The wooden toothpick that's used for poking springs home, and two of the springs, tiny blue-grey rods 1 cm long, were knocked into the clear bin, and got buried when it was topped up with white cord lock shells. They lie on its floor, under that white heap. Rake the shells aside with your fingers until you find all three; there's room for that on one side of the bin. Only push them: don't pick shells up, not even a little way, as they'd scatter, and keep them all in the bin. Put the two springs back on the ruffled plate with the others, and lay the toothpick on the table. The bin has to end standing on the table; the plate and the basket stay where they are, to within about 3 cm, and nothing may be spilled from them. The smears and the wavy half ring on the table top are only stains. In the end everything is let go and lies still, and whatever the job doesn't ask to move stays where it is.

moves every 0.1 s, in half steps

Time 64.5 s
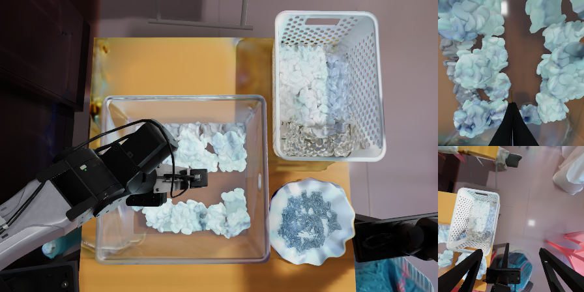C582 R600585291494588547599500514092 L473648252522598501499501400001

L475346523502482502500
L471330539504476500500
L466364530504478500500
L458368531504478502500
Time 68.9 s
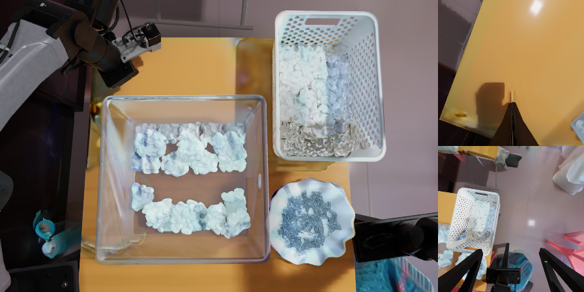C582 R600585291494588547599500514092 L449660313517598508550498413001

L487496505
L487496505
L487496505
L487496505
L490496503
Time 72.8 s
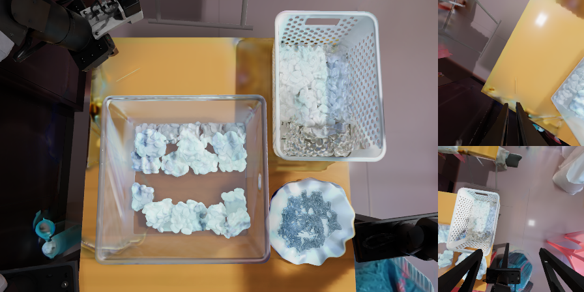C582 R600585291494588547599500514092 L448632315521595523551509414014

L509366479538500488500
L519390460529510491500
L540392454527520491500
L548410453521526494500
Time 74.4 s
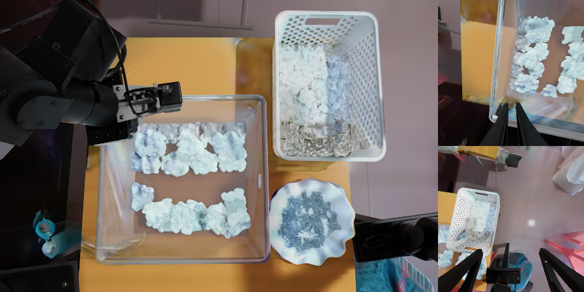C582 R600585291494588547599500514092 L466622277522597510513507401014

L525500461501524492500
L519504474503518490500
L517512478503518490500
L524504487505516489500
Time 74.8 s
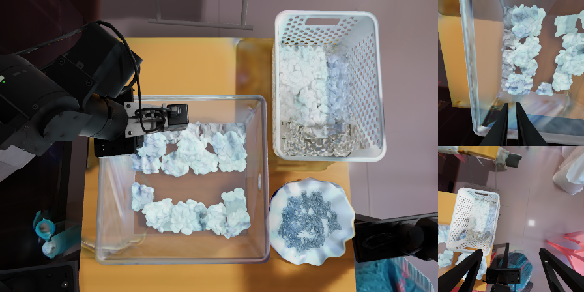C582 R600585291494588547599500514092 L466628272519598503508502400014

L529494493510516485500
L529490495510516485500
L527494495508514487500
L525492495508514487500
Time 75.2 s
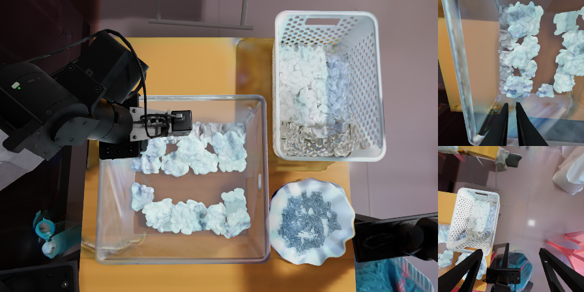C582 R600585291494588547599500514092 L467630271519598503504502400014

L525494495508514487500
L525498493506514487500
L523494495506512487500
L523488497506510487500
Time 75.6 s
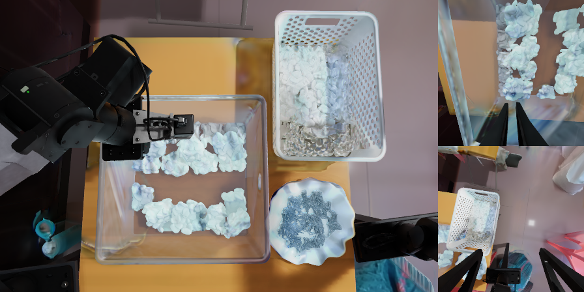C582 R600585291494588547599500514092 L467632271520598503503502400014

L523484497506510487500
L523484497506510487500
L521484496505510489500
L521484496505510489500
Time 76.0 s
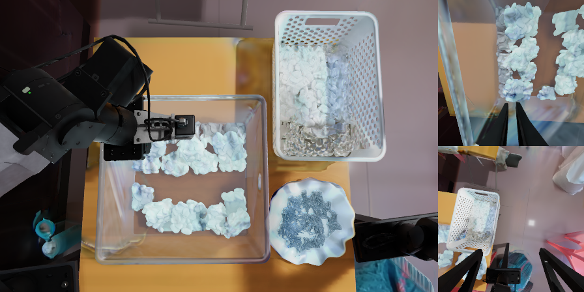C582 R600585291494588547599500514092 L468632271521598503501503400014

L516484498505508491500
L510484499505504493500
L506484501505502495500
L502488500
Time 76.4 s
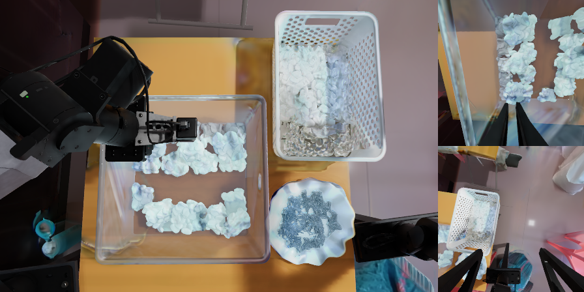C582 R600585291494588547599500514092 L470631270525597504499504400014

L500494500
hold
hold
hold
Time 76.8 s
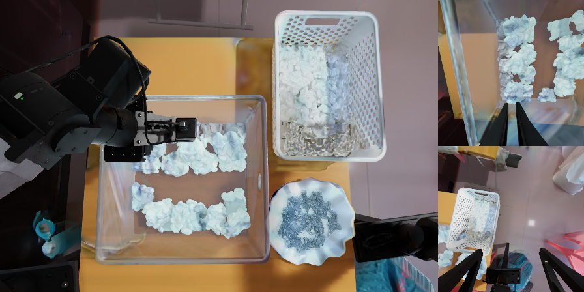C582 R600585291494588547599500514092 L470630270525597505498505400014

L519520512510496501486
L539540525520494502486
L545546532524492503500
L551552546530488506500
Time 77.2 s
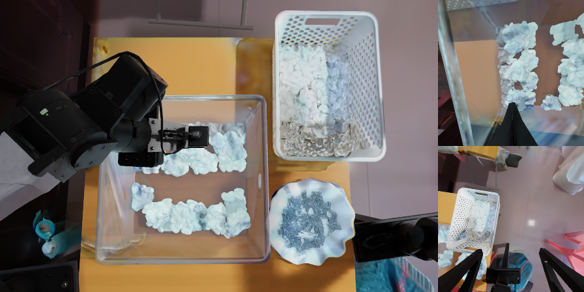C582 R600585291494588547599500514092 L476633270527596511496513401000

L551564561534482506500
L545574560531482510500
L528588550523482511500
L513590544517482510500
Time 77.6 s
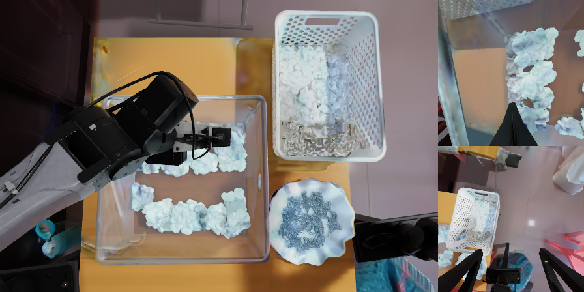C582 R600585291494588547599500514092 L483641275525594523498524403000

L499588538511482509500
L494588532507482509500
L495578509497488508500
L495570489487492507500
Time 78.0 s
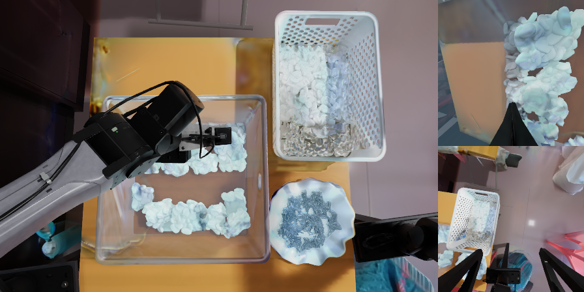C582 R600585291494588547599500514092 L483650276522594525501526403000

L502544480481496504500
L507524473475498503500
L505520462469500504500
L502518454465500506500
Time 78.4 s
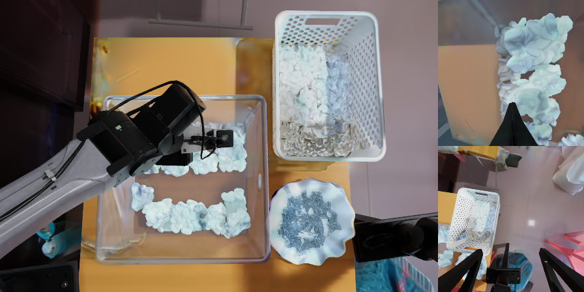C582 R600585291494588547599500514092 L484650273524595518500519402000

L496524447463502508500
L491530441460504511500
L496530453462504512500
L500526464469504510500
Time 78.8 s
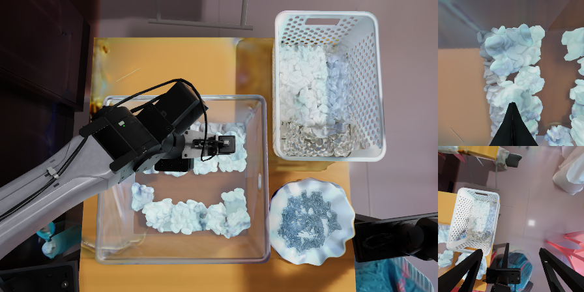C582 R600585291494588547599500514092 L486650268525597505497506400000

L508522487476502511500
L510522503483500510500
L510528513485500510500
L507534513486498512500
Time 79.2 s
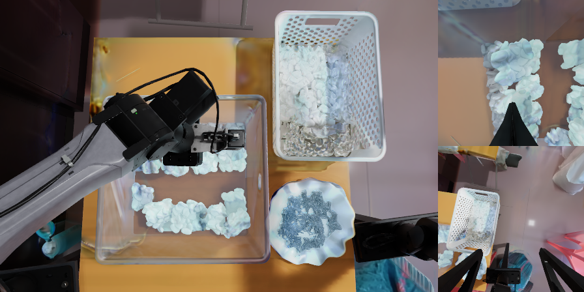C582 R600585291494588547599500514092 L490649269526597501496502400000

L495536505486498512500
L488542499488498513500
L483544494489498511500
L483548494491498511500
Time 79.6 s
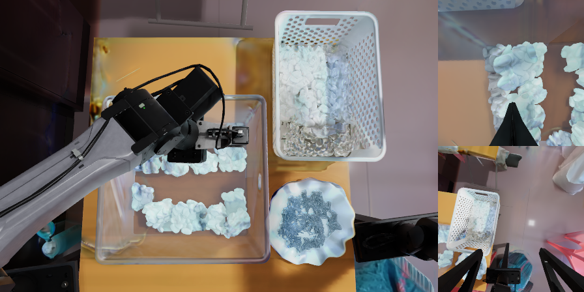C582 R600585291494588547599500514092 L491650270525597500496502400000

L483554494491498511500
L483560492491498511500
L485560494491498511500
L484558496493498509500
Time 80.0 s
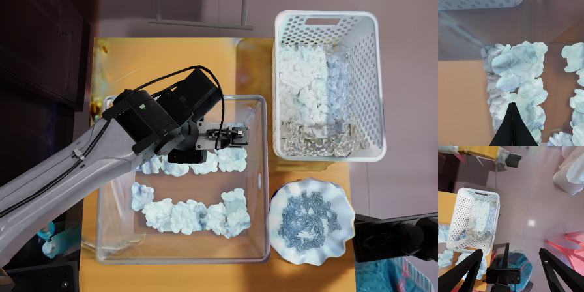C582 R600585291494588547599500514092 L492651270526597500496501400000

L482556496495498509500
L481556494493498511500
L475554493492496513500
L469550488490496517500
